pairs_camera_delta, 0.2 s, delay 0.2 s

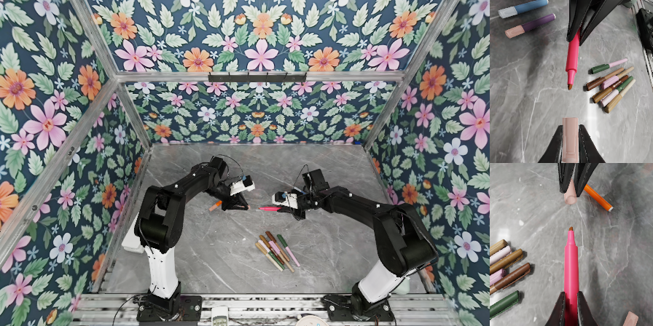R 138 177 902, -71 33 63, 4 -87 49, 14. L 0 166 895, 75 53 40, 5 55 -83, 14. Camera 903, -1 -64 -77

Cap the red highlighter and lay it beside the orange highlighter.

R: position x=-12 y=+7 z=-1 rotation rx=+3.5 ry=-2.1 rz=-1.3 grip=-14 | L: position x=+7 y=+14 z=+5 rotation rx=+0.2 ry=+0.4 rz=+3.0 grip=-14
